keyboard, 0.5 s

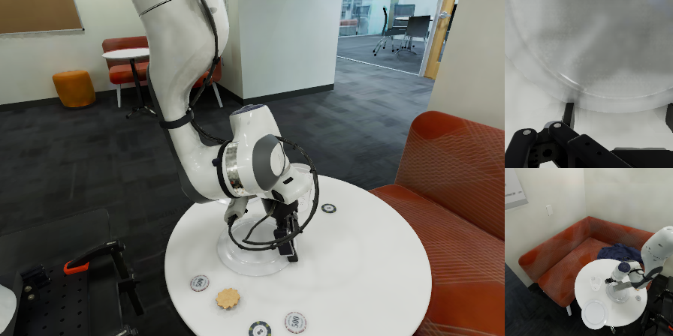R 77 507 486, 27 96 -8, 21 2 98, 88. Camera 509, -2 51 86, 100 5 0

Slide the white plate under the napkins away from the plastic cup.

> a73 w14 e7
